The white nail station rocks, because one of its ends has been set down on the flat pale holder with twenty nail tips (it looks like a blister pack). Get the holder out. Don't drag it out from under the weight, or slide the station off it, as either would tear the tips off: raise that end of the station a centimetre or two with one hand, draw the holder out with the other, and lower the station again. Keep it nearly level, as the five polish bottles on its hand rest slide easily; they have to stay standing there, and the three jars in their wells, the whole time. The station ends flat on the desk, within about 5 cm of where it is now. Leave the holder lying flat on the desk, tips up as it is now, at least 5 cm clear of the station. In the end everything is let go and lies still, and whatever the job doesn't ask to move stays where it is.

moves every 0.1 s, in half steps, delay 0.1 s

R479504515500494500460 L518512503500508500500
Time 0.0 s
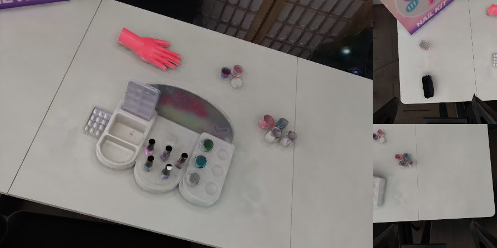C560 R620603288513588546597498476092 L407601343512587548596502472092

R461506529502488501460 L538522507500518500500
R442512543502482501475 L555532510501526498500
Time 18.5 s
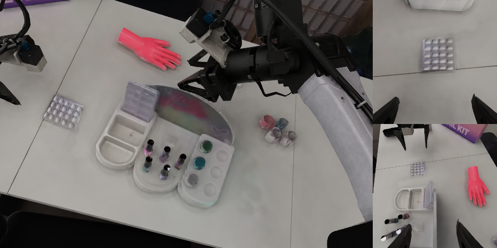C560 R525625343433569528538499593055 L448662351556581482469500405091

R500504500
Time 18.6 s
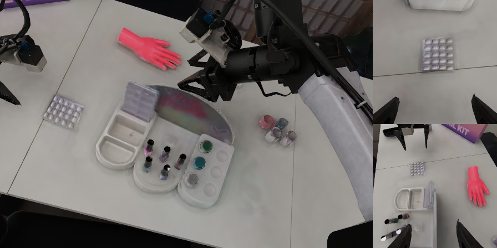C560 R525625343433569528538499593055 L448662351556581482469500405091

done
